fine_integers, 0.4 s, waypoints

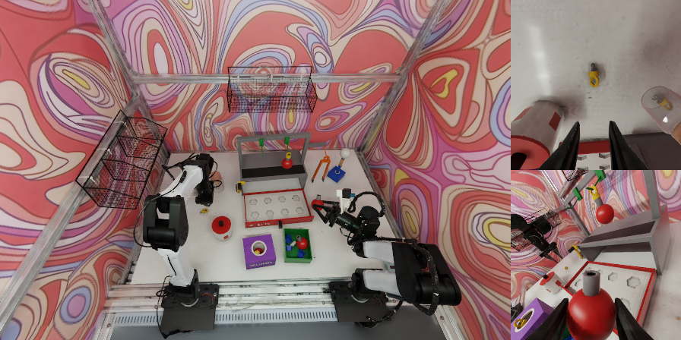R 287 -190 153, 66 75 -9, 61 -60 -51, 50. L 347 272 100, 6 3 -100, 100 3 6, 34. Camera -140 69 891, 64 -1 -77, -2 -100 -1
28729,-19004,15336,-18155,-2821,-12975,4961,34707,27242,9955,21693,22437,957,3368

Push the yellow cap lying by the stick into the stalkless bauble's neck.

28731,-18995,15344,-18153,-2826,-12975,4762,35512,29910,6408,19705,24564,-132,3496
